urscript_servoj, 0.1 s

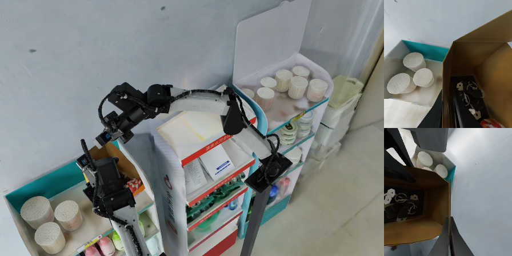R joints 53 128 140 -50 -5 -57, 349 178 293, 41 68 -61, 76 12 64, 2. L joints -18 47 43 -31 -15 -16, 281 265 223, 83 0 -56, 6 -99 8, 16. Camera -357 443 1097, 50 -47 -73, -69 -73 0
servoj([0.9211, 2.2320, 2.4394, -0.8701, -0.0826, -1.0019]) # right
rq_move(249) # right
servoj([-0.3091, 0.8170, 0.7448, -0.5469, -0.2553, -0.2764]) # left
rq_move(211) # left

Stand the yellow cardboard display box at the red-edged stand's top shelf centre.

servoj([0.9432, 2.0662, 2.4131, -0.9891, -0.0425, -0.9915]) # right
rq_move(255) # right
servoj([-0.5840, 0.8045, 0.9296, -0.7474, -0.4584, -0.4325]) # left
rq_move(255) # left
